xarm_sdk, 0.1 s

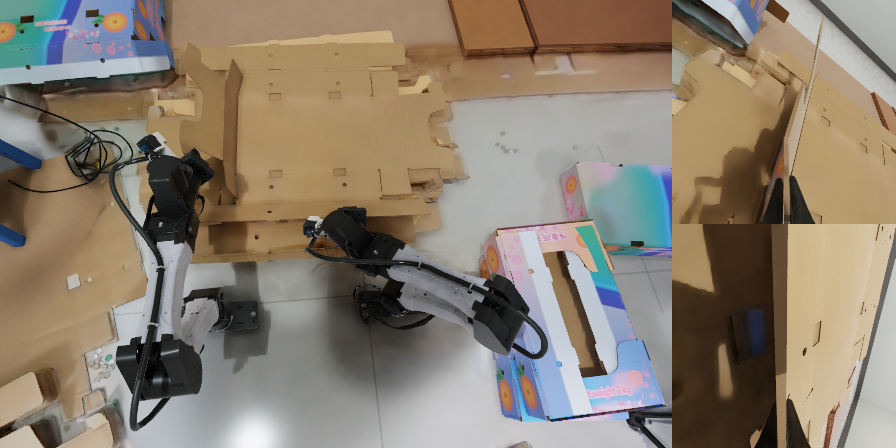R 225 -114 127, 80 5 -60, 60 -3 80, 3. L 338 235 253, 92 0 -39, 22 -82 53, 3. Camera -151 -29 1017, 36 -6 -93, -8 -100 3
right.set_servo_cartesian([224.6, -114.1, 126.9, 126.9, -3.1, 91.0])
right.set_gripper_position(28)
left.set_servo_cartesian([337.5, 235.1, 252.9, 126.0, -48.8, 61.3])
left.set_gripper_position(25)

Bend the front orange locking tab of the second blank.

right.set_servo_cartesian([224.5, -113.9, 126.7, 126.9, -3.2, 91.0])
right.set_gripper_position(0)
left.set_servo_cartesian([342.2, 233.3, 269.8, 131.8, -47.9, 66.4])
left.set_gripper_position(0)
